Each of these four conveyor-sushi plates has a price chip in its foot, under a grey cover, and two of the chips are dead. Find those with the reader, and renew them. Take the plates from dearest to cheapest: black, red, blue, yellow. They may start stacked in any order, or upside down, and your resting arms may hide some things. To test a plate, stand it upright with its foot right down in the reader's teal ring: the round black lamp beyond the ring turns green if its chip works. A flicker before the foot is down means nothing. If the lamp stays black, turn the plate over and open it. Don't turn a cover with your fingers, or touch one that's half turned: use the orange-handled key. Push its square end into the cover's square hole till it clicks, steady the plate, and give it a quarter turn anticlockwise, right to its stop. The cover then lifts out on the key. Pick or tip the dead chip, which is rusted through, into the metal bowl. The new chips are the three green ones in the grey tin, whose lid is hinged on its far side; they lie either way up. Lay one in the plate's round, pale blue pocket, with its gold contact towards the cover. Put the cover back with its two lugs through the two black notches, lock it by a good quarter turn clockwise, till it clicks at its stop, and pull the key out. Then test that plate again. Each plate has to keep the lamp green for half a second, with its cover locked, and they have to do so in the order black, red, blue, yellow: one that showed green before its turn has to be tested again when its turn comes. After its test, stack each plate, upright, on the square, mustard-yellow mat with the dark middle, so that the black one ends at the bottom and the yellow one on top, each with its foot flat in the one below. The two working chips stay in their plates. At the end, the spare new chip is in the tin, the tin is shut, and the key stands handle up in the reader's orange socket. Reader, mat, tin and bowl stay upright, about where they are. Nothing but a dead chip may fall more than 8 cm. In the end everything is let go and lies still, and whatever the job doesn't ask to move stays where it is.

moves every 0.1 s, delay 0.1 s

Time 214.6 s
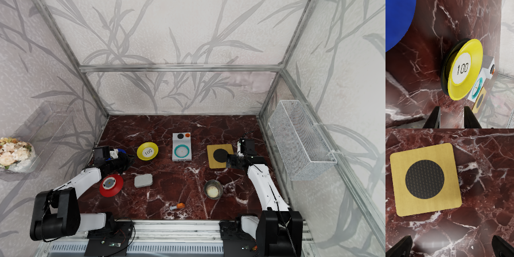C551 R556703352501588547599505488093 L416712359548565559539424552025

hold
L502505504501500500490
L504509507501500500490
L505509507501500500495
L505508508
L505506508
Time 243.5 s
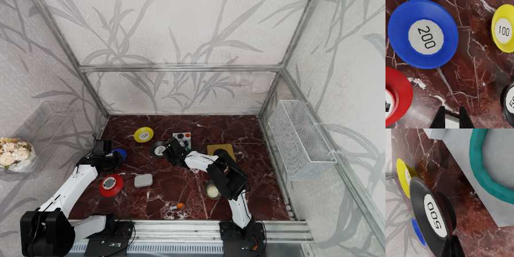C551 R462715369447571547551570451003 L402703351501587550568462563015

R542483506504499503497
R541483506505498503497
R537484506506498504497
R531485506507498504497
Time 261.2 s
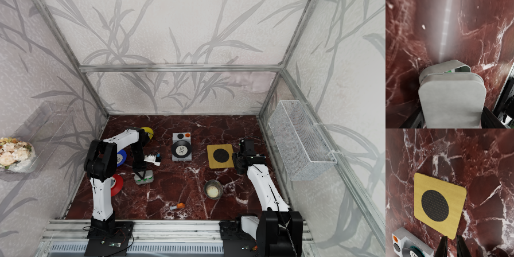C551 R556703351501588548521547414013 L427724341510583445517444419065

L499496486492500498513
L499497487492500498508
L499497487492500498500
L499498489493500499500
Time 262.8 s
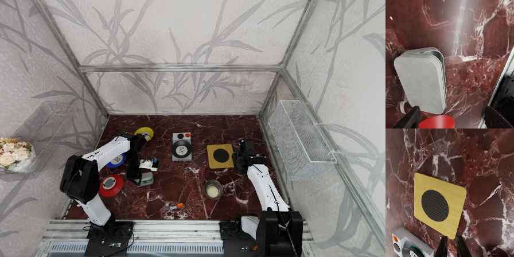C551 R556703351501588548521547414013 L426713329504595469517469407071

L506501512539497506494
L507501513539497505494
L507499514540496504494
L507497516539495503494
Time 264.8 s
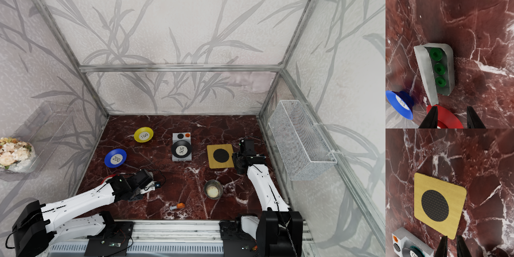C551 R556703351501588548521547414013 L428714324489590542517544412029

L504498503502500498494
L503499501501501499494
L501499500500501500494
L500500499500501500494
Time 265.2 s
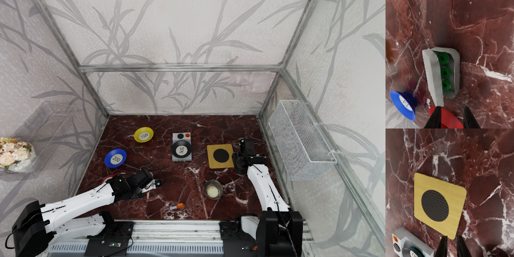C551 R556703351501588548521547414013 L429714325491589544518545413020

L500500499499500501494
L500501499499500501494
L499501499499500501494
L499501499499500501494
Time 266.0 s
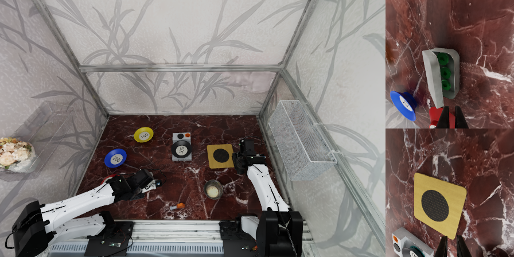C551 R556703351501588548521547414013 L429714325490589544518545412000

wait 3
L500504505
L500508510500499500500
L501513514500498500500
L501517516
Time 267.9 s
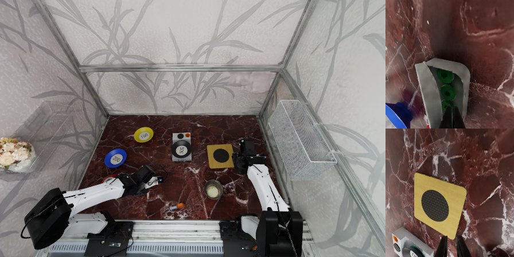C551 R556703351501588548521547414013 L428725333488589544520545413000

L502510502
L502507502
L501504505
L500502507
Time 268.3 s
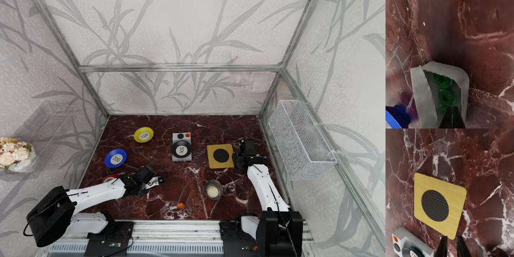C551 R556703351501588548521547414013 L428726333489589544520545413000

L499502508499501499514
L500500509499501499509
L502498511500501498515
L503496512500501498508
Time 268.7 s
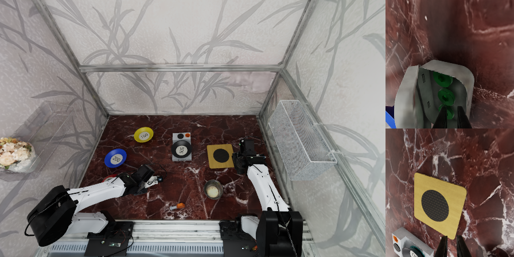C551 R556703351501588548521547414013 L426727335487590543520544413012

L504495513501502498517
L504495513500502498512
L503495513500502498517
L503495513500502498511
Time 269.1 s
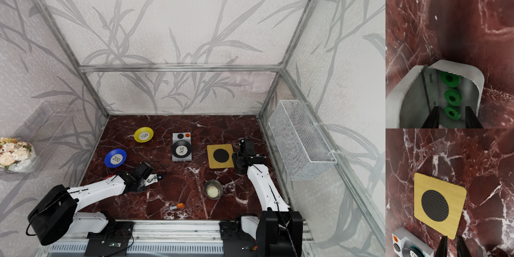C551 R556703351501588548521547414013 L426726337488589543521545413033

L503495512500502498517
L503495512500502499512
L503495512500501499517
L502495512500501499511
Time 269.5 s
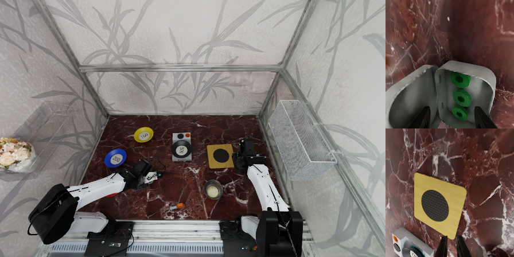C551 R556703351501588548521547414013 L426724340488589543521545413058

L501495511500501499517
L500496510499501499511
L502497508499502499517
L502499506499502499511
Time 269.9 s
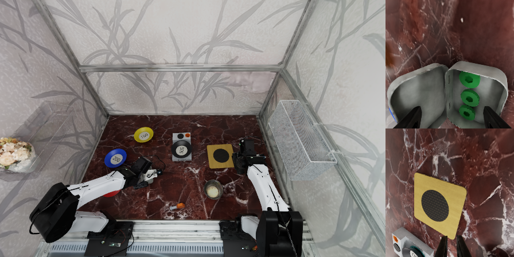C551 R556703351501588548521547414013 L425723343488589544521546413079

L503499504499502499506
L502500503
L503500503
L503500503
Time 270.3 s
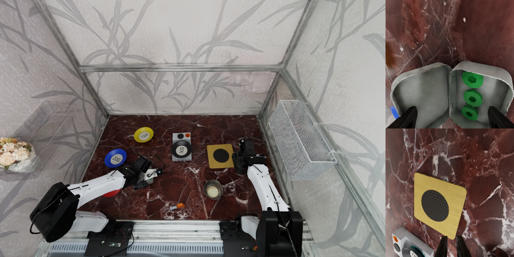C551 R556703351501588548521547414013 L425723343488589544520545413081

L502500503
L501499502
hold
hold
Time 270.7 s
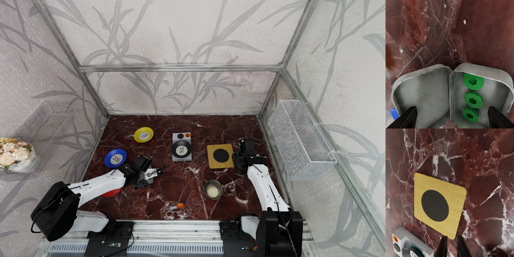C551 R556703351501588548521547414013 L425723343489590543520544413081

hold
L501497497501500499492
L502494493501499500492
L503490488501499500481
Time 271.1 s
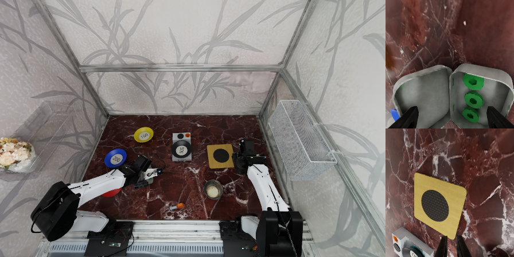C551 R556703351501588548521547414013 L425723343489590543520544412074

L503487486501499499485
L503484485501499499477
L501483486501498500484
L497488488494498500490
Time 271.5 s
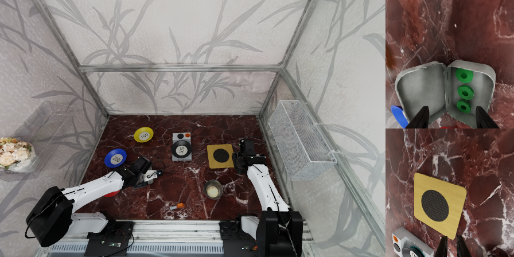C551 R556703351501588548521547414013 L427719339491590543519544412045

L492492490487498501500
L489496492481499499500
L487501490477500499500
L490505486481502499500
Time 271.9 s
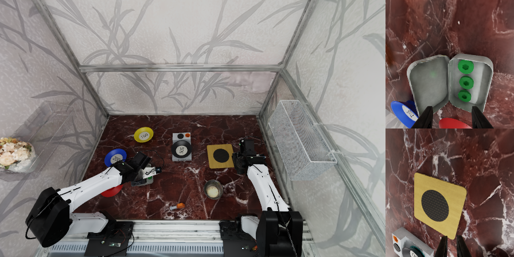C551 R556703351501588548521547414013 L424716340491595529523531408043

L493505483481503498500
L494504484481503496500
L494503487482502496500
L494502488482502495500
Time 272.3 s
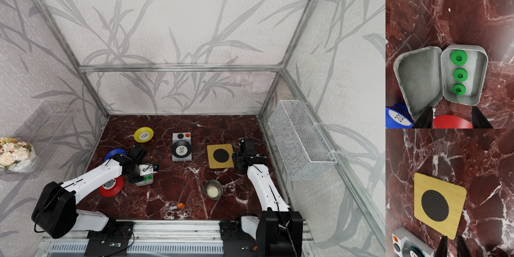C551 R556703351501588548521547414013 L422716339494598516524517405043

L494502485480502493500
L495502486483501494500
L498502486488502496500
L502502485492503497500
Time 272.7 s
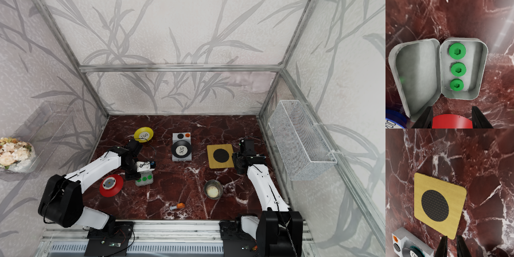C551 R556703351501588548521547414013 L420717338499600503525503403043

L502501488494502498500
L501501490495501499500
L501501492496501500500
L500501493497501500500
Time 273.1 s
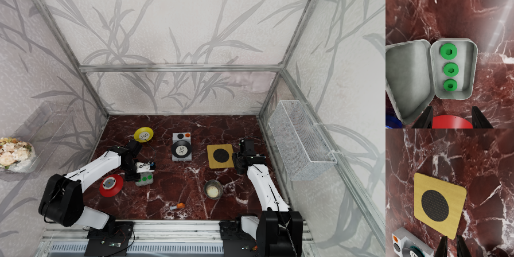C551 R556703351501588548521547414013 L421717336500600500524500403043

L500501496
L500501497
hold
hold
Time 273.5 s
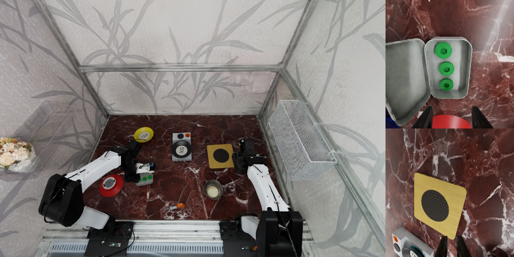C551 R556703351501588548521547414013 L421717335500600498523498403043

hold
L506507503500500500495
L512514506500500500495
L516520510500500500492
L519521513502499499492
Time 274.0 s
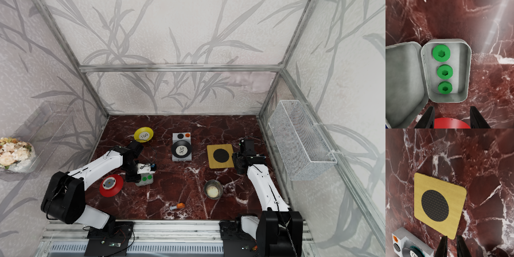C551 R556703351501588548521547414013 L423720335499600495522496402037

L514514512503498499492
L509506510504498499500
L505505508503498499500
L504509506503498499500
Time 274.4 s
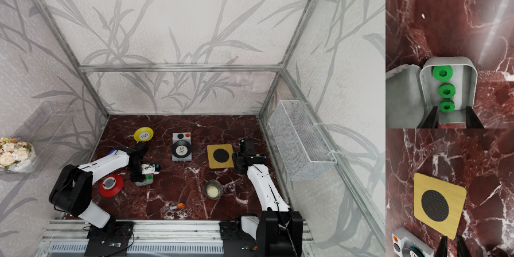C551 R556703351501588548521547414013 L425724337499600496522496402029

L503512505502498499500
L502513504
L501513502
L500513502
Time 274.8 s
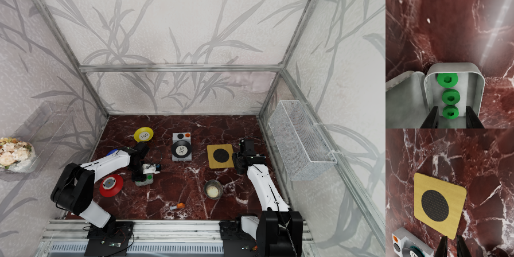C551 R556703351501588548521547414013 L426726338500600497522497402029

L500510502
L501507501
L501507500
L500509499
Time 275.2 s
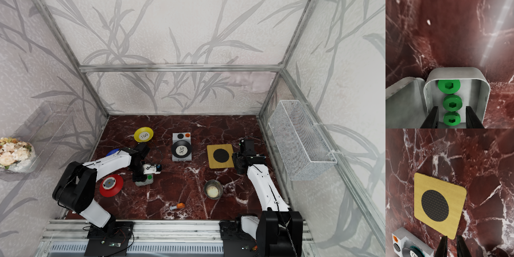C551 R556703351501588548521547414013 L426728339500600497522497402029

L500511499
L500512499
L500509500
L500507500
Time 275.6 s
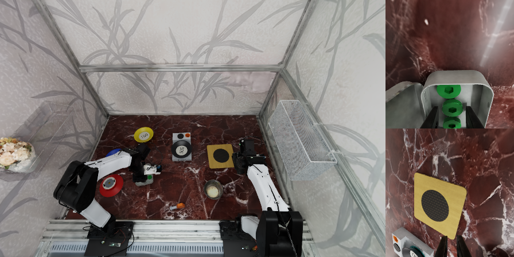C551 R556703351501588548521547414013 L426730339500600497522497402029

L500505500
L500505499
L500505498
L500505498
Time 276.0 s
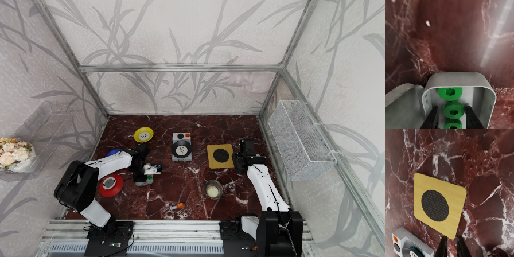C551 R556703351501588548521547414013 L426730339500600498522498402029

L500504499500499500495
L500502500501499500495
L500502499500499500492
L499502498500500501492
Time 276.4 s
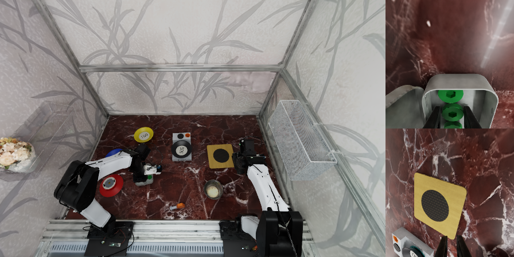C551 R556703351501588548521547414013 L426731339501600498523498403024

L499502498500500501492
L499502498500500501492
L498502498500500501495
L498502498500500501506
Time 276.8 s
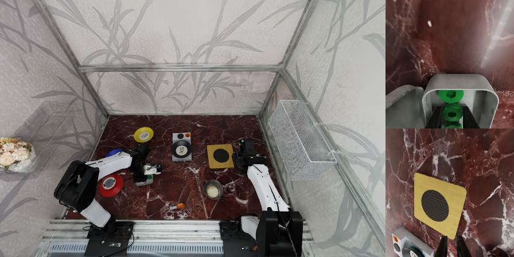C551 R556703351501588548521547414013 L426731339501600498523498403023

L498502498
L498502498
L499497498
L499493497
L499486497
L499479496
L499469497
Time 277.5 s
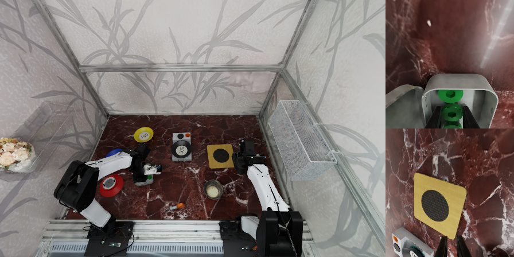C551 R556703351501588548521547414013 L426730338500600496524497403023

L500460501
L501465503
L500476501
L499486498
